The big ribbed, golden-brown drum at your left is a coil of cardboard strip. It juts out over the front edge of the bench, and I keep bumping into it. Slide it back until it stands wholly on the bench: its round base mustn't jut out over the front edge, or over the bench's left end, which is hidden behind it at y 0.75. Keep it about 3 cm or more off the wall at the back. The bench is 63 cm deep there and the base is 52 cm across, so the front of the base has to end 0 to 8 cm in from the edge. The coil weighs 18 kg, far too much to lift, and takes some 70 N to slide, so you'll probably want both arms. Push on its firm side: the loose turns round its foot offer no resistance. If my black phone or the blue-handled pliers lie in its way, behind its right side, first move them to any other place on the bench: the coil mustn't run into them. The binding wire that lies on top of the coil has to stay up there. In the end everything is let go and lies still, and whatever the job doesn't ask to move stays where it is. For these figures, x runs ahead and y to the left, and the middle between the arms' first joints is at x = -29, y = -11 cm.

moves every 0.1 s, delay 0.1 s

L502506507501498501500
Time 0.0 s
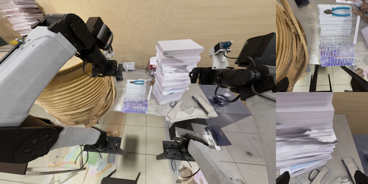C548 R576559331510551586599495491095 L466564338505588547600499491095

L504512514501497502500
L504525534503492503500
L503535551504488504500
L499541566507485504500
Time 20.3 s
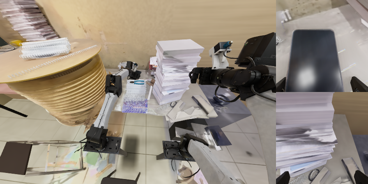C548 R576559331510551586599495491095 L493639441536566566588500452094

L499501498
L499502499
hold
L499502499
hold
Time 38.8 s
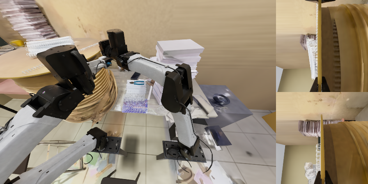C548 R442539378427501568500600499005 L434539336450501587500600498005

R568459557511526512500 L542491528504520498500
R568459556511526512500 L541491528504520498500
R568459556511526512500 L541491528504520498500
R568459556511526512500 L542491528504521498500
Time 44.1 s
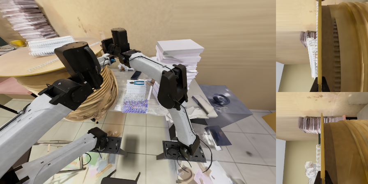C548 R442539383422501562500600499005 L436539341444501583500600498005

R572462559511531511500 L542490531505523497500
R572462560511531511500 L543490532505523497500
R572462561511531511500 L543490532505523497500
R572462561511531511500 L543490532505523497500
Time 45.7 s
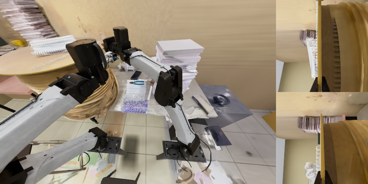C548 R443539388420501560501600498005 L438539345441502581500600498005

R572466562510531511500 L542490533505524497500
R572467562510531511500 L542490533506524497500
R572467562510531511500 L542490533506525497500
R572467562510531511500 L542490533506525497500
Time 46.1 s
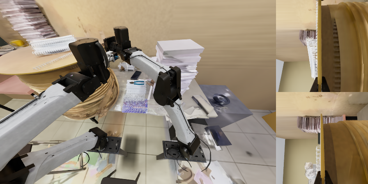C548 R443539389420501559501600498005 L439539346440502580500600498005

R572468563510531510500 L543490533505525497500
R572468563510531510500 L543490534505525497500
R572468563510531510500 L543490534505525497500
R572469563510531510500 L542490533505525497500
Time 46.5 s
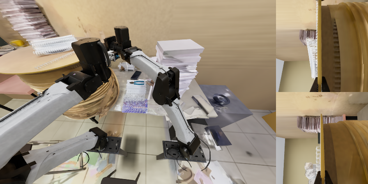C548 R443539391419502559501600498005 L439539347439502580500600498005

R572469563510531510500 L542490533505525497500
R572470563510531510500 L542490533505525497500
R572470563510531510500 L542490533505525497500
R572471563510531510500 L542490533505525497500
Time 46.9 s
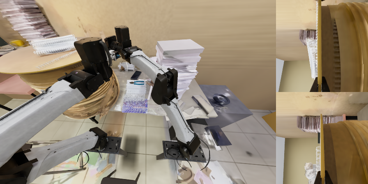C548 R443539392419502558501600498005 L440539349439502579500600498005

R556477551508525508500 L533492526504520498500
R541483539506518506500 L524494520503515498500
R529487529504513505500 L517495514503510499500
R518492519503507503500 L511497509502506500500
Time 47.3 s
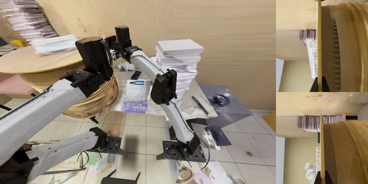C548 R443539392418502558501600498005 L440539349439502579500600498005

R510496512502503502500 L506498505501503500500
R503499504501499502500 L501500501500500500500
R503499505
R504499506 L502500502
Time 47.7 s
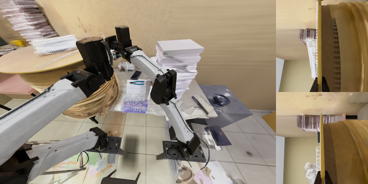C548 R443539392418502557501600498005 L440539349438501578500600498005

R504499506 L503501503
R504499506 L503502503
R504499506 L503502503
R504499506 L503502504
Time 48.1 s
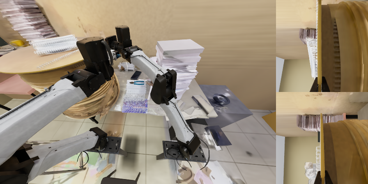C548 R443539392417502556501600498005 L440539349437501578500600498005

R504499506 L503502504
R504499505 L503501503
R503499505 L502500502
R503499505500503501500 L502500501
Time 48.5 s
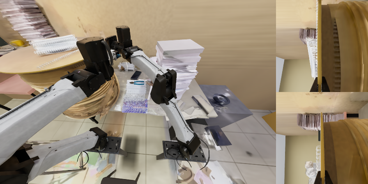C548 R443539392416501555500600499005 L440539349437501578500600498005

R503499505500503500500 L502500501
R503499505500503500500 L502500502
R503499505 L502500502
R503499505500503501500 L502500501
R503499505500503501500 L502500501
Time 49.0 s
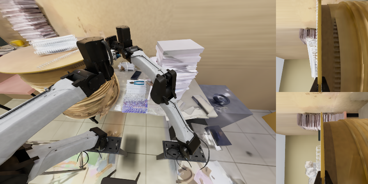C548 R443539392416501555500600499005 L440539349437501578500600498005

R503499505500503501500 L502500501
R503499505500503501500 L502500502
R503499505500503501500 L502500501
R503499505501503501517 L502500501500502500518
R503499505501503501517 L502500501500502500518
R500500501501502500512 L499500500500500501512
R479504482499494498500 L490497493501495501500
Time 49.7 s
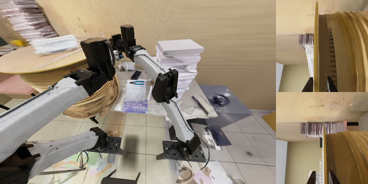C548 R450538399421499562498600499021 L443541352442503582500600497022

R464506469499489498500 L487497491501493501500
R466505470499489498500 L488497491501494501500
R483504481499492498519 L492498492501495501518
R503501495500496498519 L496501494500496501518
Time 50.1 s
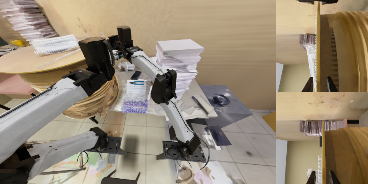C548 R446539396421499561498600499021 L443540352443502582500600498022

R513499496500502499514 L496504492499500501515
R517490490502506500505 L494505489499503501506
R517482482503509500500 L493505486499506501500
R517480481503511500500 L494505487498509502500
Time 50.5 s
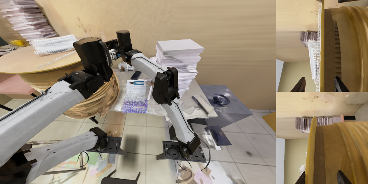C548 R444544393419502558500600497044 L441538349441501581501600500045

R513480480504511501500 L495509490496510503500
R512480479504511501500 L496512492495511504500
R512480479504511501500 L497513494495511504500
R512480480504512500500 L497513494495512504500
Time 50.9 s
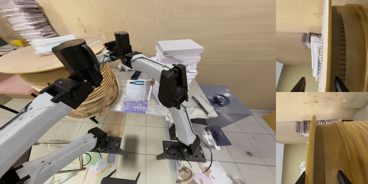C548 R446544387425503565501600496045 L437537342448498585502600504045

R512480486504509501494 L501512499494510503494
R512480493504507501494 L505513504494507503494
R512481498503505501487 L507512507494506503487
R512482499503504500487 L506512508494504503487
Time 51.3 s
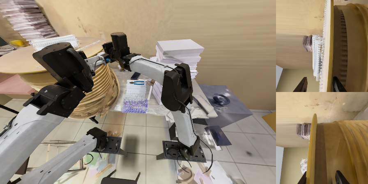C548 R445543383428503570501600497037 L435536338453497588502600505038

R512484500502504500487 L504511507495503502487
R511487500501503499487 L503510506496502502487
R510489500501503499487 L502509505496501502487
R508492500501502499489 L501507504497500501489
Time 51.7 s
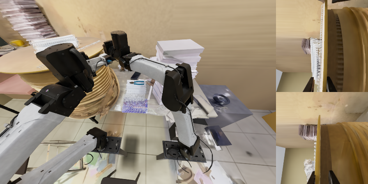C548 R446541383429501571500600499020 L436537340456499590501600502020

R504494500500501499491 L500504502499500501491
R502496500500500500493 L499502500500500500494
R500499500500500500495 L499501499500499500495
R500499500501500500495
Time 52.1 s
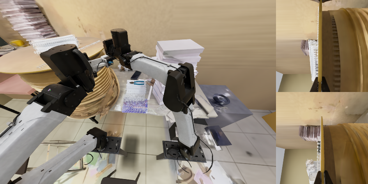C548 R448539382431501572501600499005 L436539341456500590499600500005

hold
R500499501501500500504 L499500500501499499504
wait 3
R500499500501500500514 L500500500500500499514
R500499500501500500511 L500500500500500499512
R500499500500500500507 L500499500500500499507
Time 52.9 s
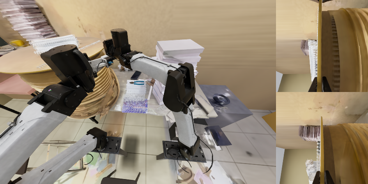C548 R448539382431502572501600499013 L436539341456500590500600500013

R500498500 L500498499
R500497500 L500498499
R500497500 L500497499
R498496500 L498497500
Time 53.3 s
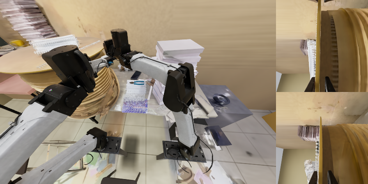C548 R448540382431502572503600499016 L436540341456501590501600500017

R495496500 L497497501
R493497500 L496496502
R492502501 L497496503
R492504502 L499496503
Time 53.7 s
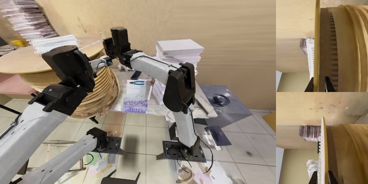C548 R448538382431502572502600500016 L435540341454501589500600499017

R491504502 L500495503
R491504502500500502494 L501495503501502500494
R491504502500499502494 L501495502501502500494
R491503502501499502492 L502496502501502501492
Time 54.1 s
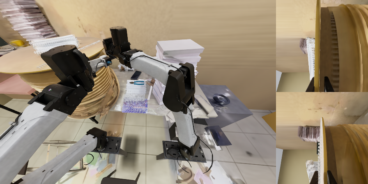C548 R448538382431503573503600499013 L434540341454501589501600500013

R491501502501499503493 L502498502500502501493
R491500502502499503495 L502500502499501501495
R492498502502499503495 L502501502499501500495
R492498501502499503495 L502501502
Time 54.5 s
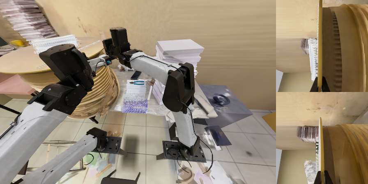C548 R448539382431504573504600498006 L434539341455500589499600500005

R492498501502499503495 L501501502
R492498502502499503504 L501501502500501499504
R492498501502499503500 L501501502
R492498501502499503500 L501501502
R492498501502499503500 L501501501
R492498502502499503500 L501501501
R492498501502499503500 L501501501
R492498501502499503500 L501500501
R492498501502499503500 L501501501
R492499501502499503500 L501501501
R511491513504505505500 L509498506501505499500
R529483524506511507500 L516495511502509499500
R537476530508515509500 L522493515503512499500
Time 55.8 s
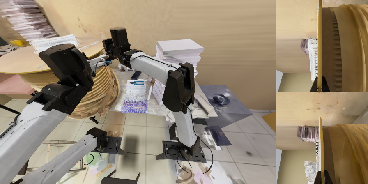C548 R448539382431504573504600498006 L434539341455500589499600499005

R544470534509518511500 L527490518504515499500
R550466538511520512500 L530489520505517499500
R556461541512522513500 L533487522506519499500
R558460542512523513500 L534487523506520499500
R560459543513524514500 L536486523506521499500
R560459545513524514500 L537486525506520499500
R560459546513523514500 L538486526506520498500
R560459547513523514500 L537486527506520498500
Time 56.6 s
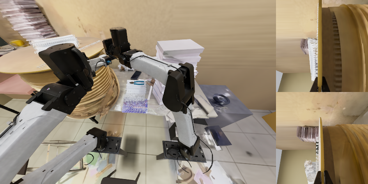C548 R448539382431504573504600498006 L434539341455501589499600499005

R560459548513523514500 L538486528506519499500
R561459549513523513500 L538486529507519499500
R561459550512523513500 L538486529507519499500
R561460550512523512500 L539486529507518499500
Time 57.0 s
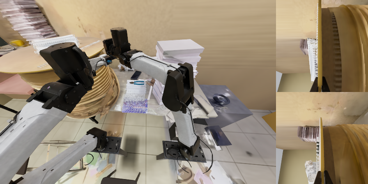C548 R448539383431503572503600498005 L434539342455501589500600498005

R561460550512523512500 L539486529507518499500
R561460549512523512500 L538486528507518499500
R561460549512523511500 L538486528507518499500
R561461549512523511500 L538486528507518499500
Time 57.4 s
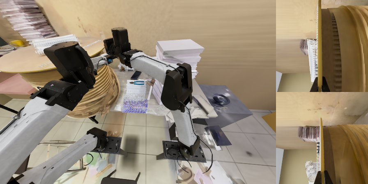C548 R448539385430503572502600498005 L435539344455502589500600498005

R562461549512523511500 L539486528507518499500
R562461548512523511500 L539486527507518499500
R500500500500500500500 L500500500500500500500
L500500500500500500500
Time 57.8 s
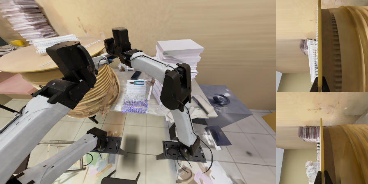C548 R448539386430502572502600498005 L435539344454502589500600498005

R504499503 L499500496
R504499504 L501500497
R517491514503507503500 L509497502501506499500
R529483524505512505500 L517495508503511499500
R540476531507516506500 L524492511504515499500
R550470538509521508500 L531490515505519498500
R557465542510523510500 L535488517505521498500
R564461546511526511500 L540487519506524498500
R567460547511527511500 L541486520506524498500
R569458548512528512500 L541486520507524498500
R569458549512528511500 L542486522507524498500
R569459550512527511500 L542486523507524498500
R569459552512527511500 L543486524507524498500
R569459553512527511500 L544486525507523498500
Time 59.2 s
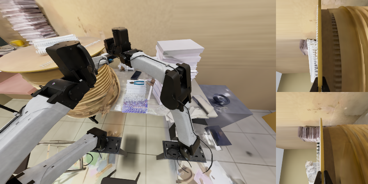C548 R448539386430503572502600498005 L435539345454502589500600498005

R570459554512527511500 L544486526507523498500
R570459554512527512500 L544486526507523498500
R570459554513527512500 L545486526507523498500
R570459554513526512500 L545486526507522498500
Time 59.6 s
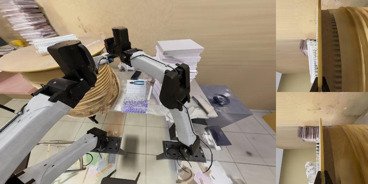C548 R448539387430503571502600497005 L436539345455502589500600498006

R570460555513526511500 L545486527507522498500
R571460555513526511500 L545486527507522498500
R571460555512527511500 L545486527507522498500
R571460555512527511500 L545486526507522497500
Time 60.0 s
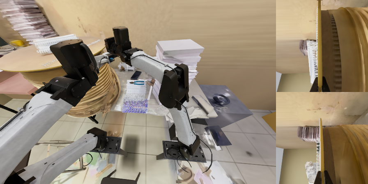C548 R448539388429503571502600498005 L436539347454502589500600497005

R571460555512527511500 L545486527507522498500
R571461555513527511500 L546486526507521498500
R571461555513527511500 L546486526507521498500
R571461555513527511500 L546486526507521498500
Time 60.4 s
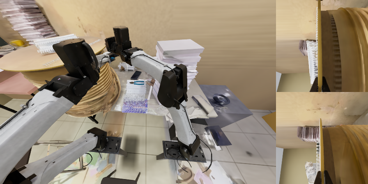C548 R448539389429503570502600497005 L437539348454503589501600497006

R572461556512526511500 L546486527508522497500
R572462556512526511500 L546486526508522497500
R572462555512527511500 L546486526508522498500
R572462555512527511500 L546486526507522498500
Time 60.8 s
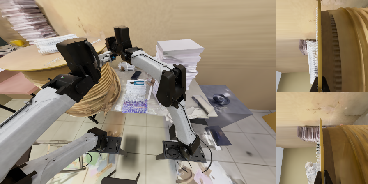C548 R448539390428503570502600497005 L437539349453503588501600497006

R572462556513527511500 L546486526507522497500
R572463556512527511500 L547486527507522497500
R572463556512527510500 L547486527508522497500
R573463556512527510500 L547486526508522498500
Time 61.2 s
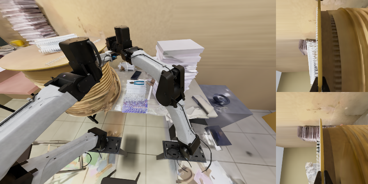C548 R448539392428503569502600497005 L438539350452503588501600497006

R573464556512527510500 L547486526508522498500
R573464556512527510500 L547486526508522497500
R573464557512527510500 L547486527507522497500
R573465557512527510500 L547486527507522497500
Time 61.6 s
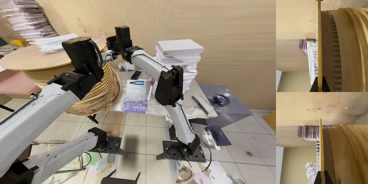C548 R448539393427503568502600497005 L438539351451503587501600497006

R573465557512527510500 L547486526508522497500
R573465556512527510500 L547486526508522497500
R573465556512527510500 L547486526508522497500
R574466557512527510500 L547486526508522497500
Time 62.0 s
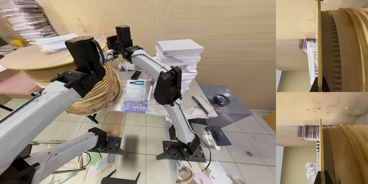C548 R448539394426503568502600497005 L439539353450503587501600497006

R574466557512527510500 L547486526507523497500
R574467557512528510500 L547486527507523497500
R574467558512528510500 L548486527508523497500
R574467558512528509500 L548486527508523497500
